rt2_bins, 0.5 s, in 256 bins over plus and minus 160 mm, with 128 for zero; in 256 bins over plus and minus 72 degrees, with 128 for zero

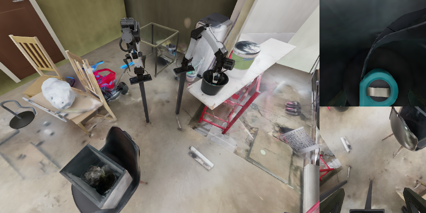R 269 -274 321, 49 0 -87, -1 -100 -1, 92. L 341 328 75, 29 -23 -93, -62 -79 0, 87. Camera 981 -344 810, -59 18 -79, 31 95 -1

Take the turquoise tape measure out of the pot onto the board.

0 128 128 128 128 128 128 0 127 128 102 128 128 128 15
